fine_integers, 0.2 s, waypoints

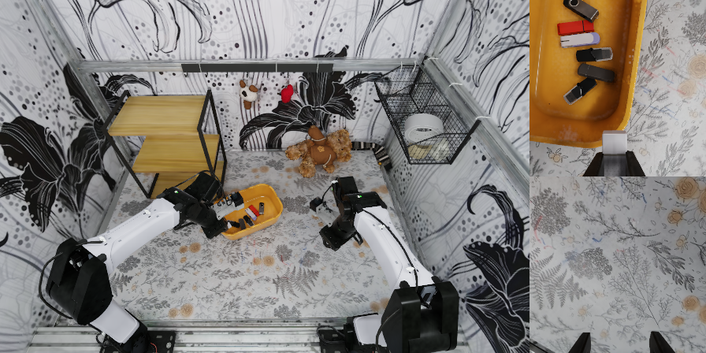R 254 -254 132, 15 12 -98, 61 -80 -1, 44. L 306 78 123, 21 -32 -92, -85 -53 -1, 17. Camera -111 -72 883, 63 2 -78, 0 -100 -3
25410,-25449,13231,-28975,-9774,-2790,4394,30614,7801,12342,25426,-14191,5162,1716

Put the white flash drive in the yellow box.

25403,-25459,13214,-29036,-9747,-2733,4436,36421,4024,11221,25528,-14251,4814,360
